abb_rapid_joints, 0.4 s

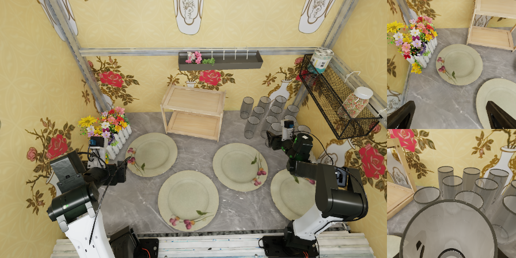R joints -11 95 39 41 -23 -5, 456 -333 151, 95 20 -23, 20 -98 -2, 64. L joints 29 46 73 -70 25 20, 203 336 320, 79 -3 -61, -4 -100 1, 89. Camera -125 61 887, 64 0 -77, -2 -100 -1
T_ROB_R: MoveAbsJ [-10.9,94.6,39.1,41.4,-22.8,-4.5], vmax, fine, tool0;
T_ROB_R: g_MoveTo 64.5;
T_ROB_L: MoveAbsJ [29.0,45.9,73.3,-69.9,25.1,19.8], vmax, fine, tool0;
T_ROB_L: g_MoveTo 89.3;

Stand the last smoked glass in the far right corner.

T_ROB_R: MoveAbsJ [-15.6,104.2,42.1,50.0,-17.7,-3.2], vmax, fine, tool0;
T_ROB_R: g_MoveTo 23.4;
T_ROB_L: g_MoveTo 90.3;
